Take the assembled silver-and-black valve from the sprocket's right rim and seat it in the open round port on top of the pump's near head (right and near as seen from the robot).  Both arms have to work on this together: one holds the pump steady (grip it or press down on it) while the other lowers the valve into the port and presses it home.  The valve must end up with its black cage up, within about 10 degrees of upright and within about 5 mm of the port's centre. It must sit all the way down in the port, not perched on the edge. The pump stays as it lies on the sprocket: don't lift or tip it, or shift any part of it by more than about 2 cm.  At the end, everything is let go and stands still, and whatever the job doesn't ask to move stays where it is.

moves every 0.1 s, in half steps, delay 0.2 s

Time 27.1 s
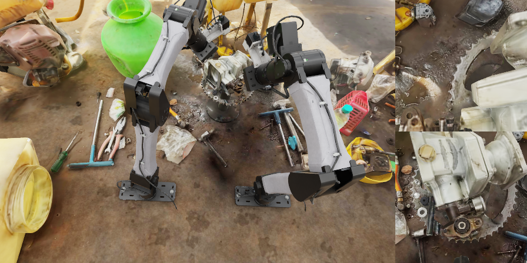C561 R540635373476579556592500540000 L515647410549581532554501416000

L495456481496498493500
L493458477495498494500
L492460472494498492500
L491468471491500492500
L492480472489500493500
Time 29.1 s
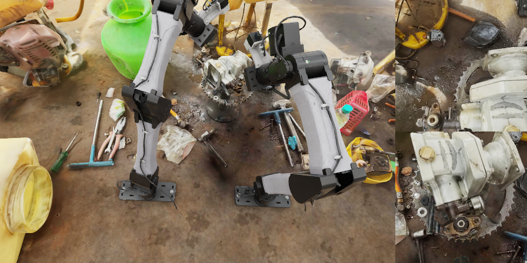C561 R540634372476579557592500539000 L513628408554574540557502418000

L501500483493504495500
L500484484498504494500
L500480484499504493500
L500486484498504494500
L500500484493504495500
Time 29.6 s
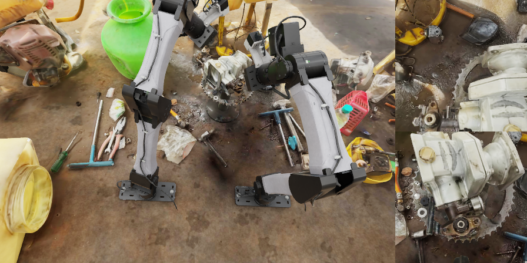C561 R540634372476578557592500539000 L513628408554574539557502418000

L500500484495504497500
R500500500500500500540 L500502484495504497540
R500500500500500500540 L501500483493504495540
R500500500498500501540 L500500484495504497540
R500500500500500500540 L500494484496504495540
R500500500500500500540 L500494484496504495540
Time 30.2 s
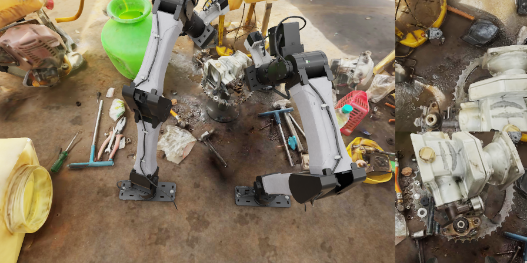C561 R541634372476578557592500539048 L513629408554575539557501418049

R500500500500500500523 L500494484496504495524
R498502501500500500508 L500494484496504495509
R497500500 L500494484496504495500
R499500498 L500494484496502495500
L500496484
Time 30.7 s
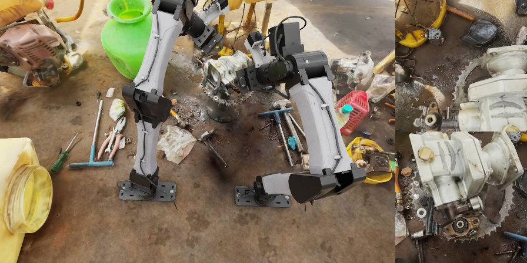C561 R541634373476579557592500539091 L513629407555575538557500418091

L500496487
L498488488
L498480488
L498480488
L498480488
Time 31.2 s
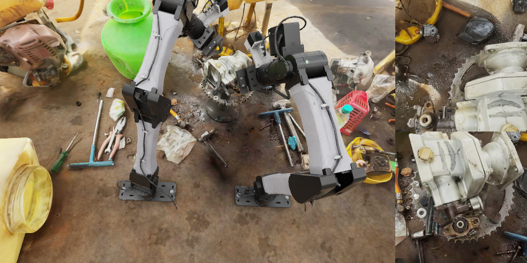C561 R541634372476578557592500539091 L514631407555576536556498417091

L498480488
L498480488
L498480488
L498480488
L498480488
L498480488
L498482488
L498486491
L500492497
hold
L501502504
L501502504
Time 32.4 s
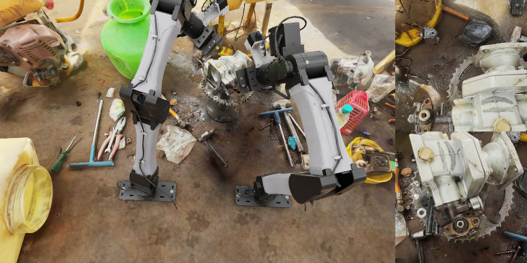C561 R541634372476578557592500539091 L513628405556575537556498417091

L501502504
L501502504
L501502504
L501502504
L501502504
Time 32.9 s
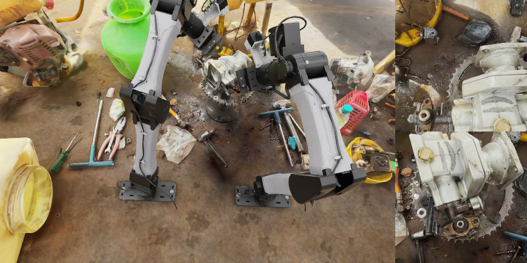C561 R541634372476578557592500539091 L513628405556574537556498417091

L501502504
L501502504
L501502504
L501502504
L501502504
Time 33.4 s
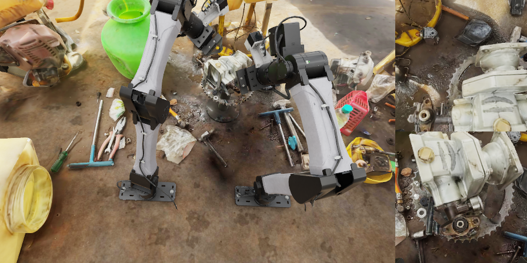C561 R541634372476578557592500539091 L513628405556574537556498417092

L501502504
L501502504
L501502504
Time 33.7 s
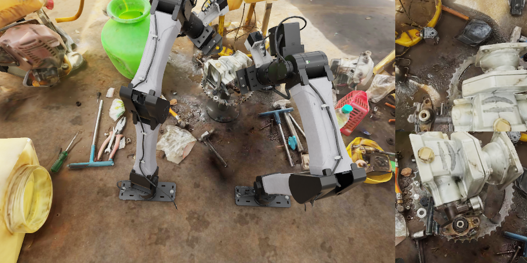C561 R541634372476578557592500539091 L513628405556574537556498417092

L501502504
L501502504
L501502504
L501502504
done
